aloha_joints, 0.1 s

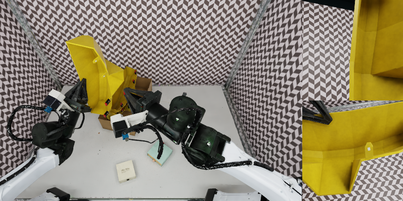R joints 60 66 80 -9 12 -83, 217 8 503, 66 75 7, 6 -14 99, 13. L joints -22 62 38 66 7 2, 297 167 472, 65 -38 65, -44 -90 -9, 3. Camera -117 -60 870, 64 1 -77, 0 -100 0
[-0.391, 1.080, 0.655, 1.156, 0.118, 0.037, 0.03, 1.055, 1.154, 1.392, -0.155, 0.210, -1.455, 0.14]

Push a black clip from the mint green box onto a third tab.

[-0.391, 1.080, 0.655, 1.156, 0.118, 0.037, 0.00, 1.000, 1.217, 1.510, -0.185, -0.033, -1.593, 0.00]
